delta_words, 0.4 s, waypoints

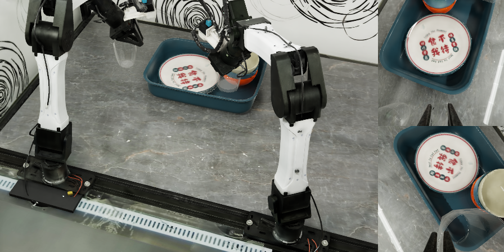R 84 901 1153, -29 82 50, 76 -12 64, 7. L -144 908 1285, 60 79 6, 5 4 -100, 18. Camera 1089, 0 70 71, 100 0 0

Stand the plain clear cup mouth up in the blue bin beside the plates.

R right 14 down 16 away 28 tipaway 2 cw 7 close 5 L left 41 down 35 away 38 tipaway 2 ccw 6 tipleft 2
